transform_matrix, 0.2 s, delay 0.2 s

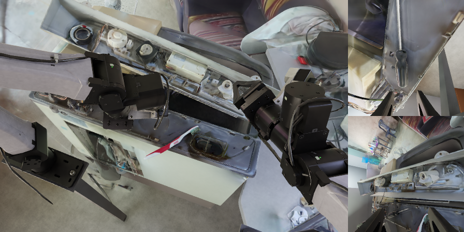R 277 -114 184, 68 55 -48, 0 -66 -75, 63. L 180 165 79, 29 22 -93, -89 -31 -34, 35. Camera -76 -77 705, 42 16 -89, 36 -93 0
right matrix: 0.730 0.004 0.683 0.277 -0.509 -0.664 0.548 -0.114 0.456 -0.748 -0.483 0.184; gripper: 0.063
left matrix: 0.364 -0.886 0.287 0.180 -0.926 -0.310 0.216 0.165 -0.102 -0.344 -0.933 0.079; gripper: 0.035

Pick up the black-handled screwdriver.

right matrix: 0.730 0.004 0.683 0.277 -0.509 -0.664 0.548 -0.114 0.456 -0.748 -0.483 0.185; gripper: 0.064
left matrix: 0.358 -0.877 0.320 0.195 -0.931 -0.309 0.195 0.161 -0.072 -0.367 -0.927 0.062
